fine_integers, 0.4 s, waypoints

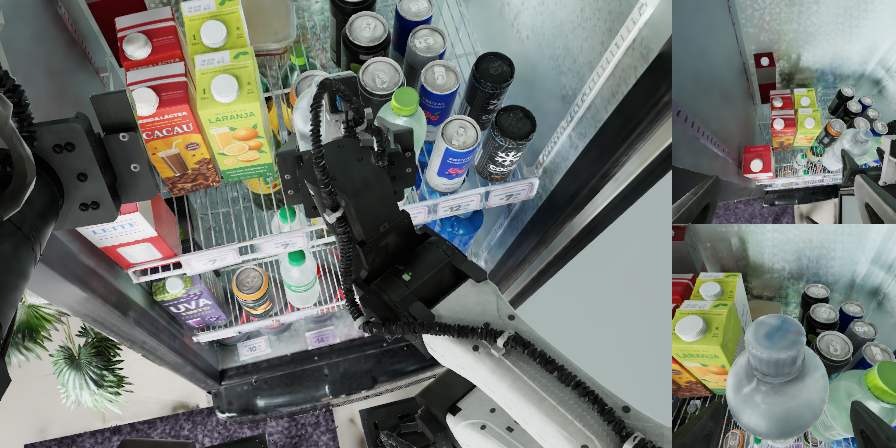R 309 -95 613, 90 -5 -43, -4 -100 3, 90. L 237 117 850, 84 -10 -53, -9 -99 5, 94. Camera -17 -15 1210, 35 -8 -93, -23 -97 0
30871,-9461,61269,26195,-317,16528,8962,23663,11674,84965,26763,-804,14691,9400

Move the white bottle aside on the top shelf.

30740,-8658,60284,23692,-2517,18967,8950,23663,11674,84965,26764,-804,14691,9400
